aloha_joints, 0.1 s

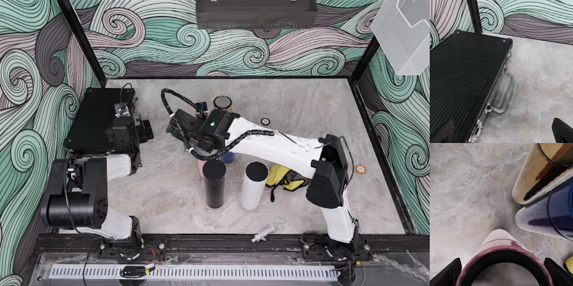R joints 66 118 112 -67 26 51, 258 80 192, 52 5 -85, 16 -99 4, 86. L joints 1 83 27 29 -15 -6, 382 356 122, 86 28 -44, 30 -95 -2, 99. Camera -176 46 858, 55 1 -83, 1 -100 -1
[0.022, 1.448, 0.469, 0.506, -0.262, -0.108, 1.00, 1.158, 2.065, 1.960, -1.176, 0.458, 0.888, 0.87]

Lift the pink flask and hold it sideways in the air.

[0.022, 1.448, 0.469, 0.506, -0.262, -0.108, 1.00, 1.152, 2.049, 1.961, -1.175, 0.437, 0.871, 0.87]
